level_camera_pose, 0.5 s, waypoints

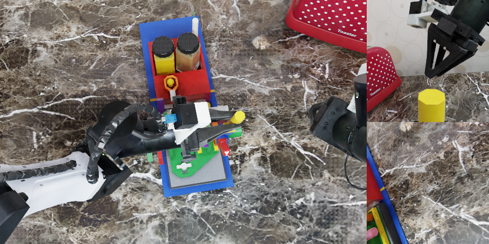R 233 668 268, -15 78 60, 85 41 -32, 30. L 74 642 247, 99 -6 16, 17 16 -97, 15. Camera 853, -1 93 36, 100 1 0
R558667317485578560585541468030 L518660312599494516517516403015

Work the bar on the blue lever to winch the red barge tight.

R558667317485578560585541468031 L515663328598497518514449415000
